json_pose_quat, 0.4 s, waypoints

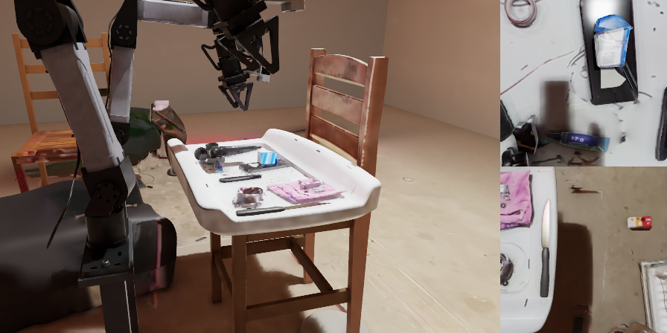R 272 -268 323, 48 0 -88, 0 -100 -1, 92. L 369 227 190, 23 1 -97, 8 -100 1, 70. Camera 56 -914 345, 27 92 -28, 96 -29 -1
{"right": {"position": [0.272, -0.268, 0.323], "rotation": [0.002, -0.968, 0.001, -0.250], "gripper": 0.092}, "left": {"position": [0.369, 0.227, 0.190], "rotation": [0.002, -0.992, -0.042, -0.118], "gripper": 0.070}}

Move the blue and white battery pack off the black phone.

{"left": {"position": [0.425, 0.201, 0.113], "rotation": [0.004, -0.994, -0.073, -0.085], "gripper": 0.060}}
